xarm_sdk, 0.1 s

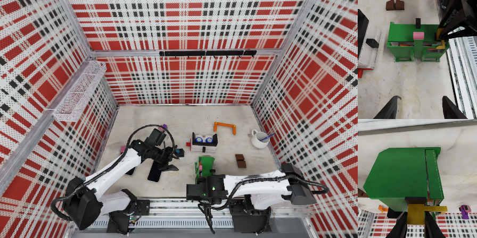R 98 -82 121, 51 -3 -86, 7 100 0, 19. L 169 64 172, -6 -70 -71, -100 7 1, 60. Camera -122 51 885, 63 0 -77, 0 -100 0
right.set_servo_cartesian([97.8, -81.7, 121.4, 179.8, 30.5, 176.0])
right.set_gripper_position(172)
left.set_servo_cartesian([169.1, 63.6, 172.4, 179.1, -44.7, -93.3])
left.set_gripper_position(528)

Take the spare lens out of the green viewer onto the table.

right.set_servo_cartesian([85.8, -83.3, 115.7, 181.1, 30.0, 175.8])
right.set_gripper_position(58)
left.set_servo_cartesian([169.0, 63.7, 172.3, 179.1, -44.8, -93.3])
left.set_gripper_position(531)
